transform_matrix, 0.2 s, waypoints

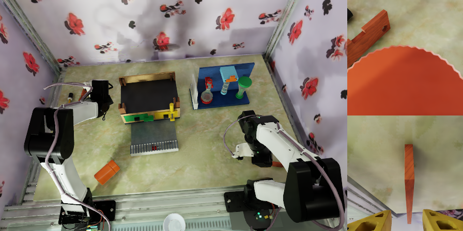R 136 -379 62, -13 -49 -86, 97 -24 -1, 25. L 478 311 56, 66 38 -65, 50 -87 0, 49. Camera -117 -19 841, 52 -2 -85, -7 -100 -2
right matrix: 0.200 0.971 -0.131 0.136 0.840 -0.239 -0.488 -0.379 -0.505 -0.012 -0.863 0.062; gripper: 0.025
left matrix: 0.563 0.496 0.662 0.478 0.318 -0.869 0.380 0.311 0.763 -0.003 -0.646 0.056; gripper: 0.049

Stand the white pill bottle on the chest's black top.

right matrix: 0.198 0.973 -0.123 0.137 0.839 -0.233 -0.492 -0.378 -0.507 -0.006 -0.862 0.062; gripper: 0.026
left matrix: 0.554 0.500 0.665 0.474 0.320 -0.866 0.385 0.311 0.769 0.000 -0.640 0.063; gripper: 0.008
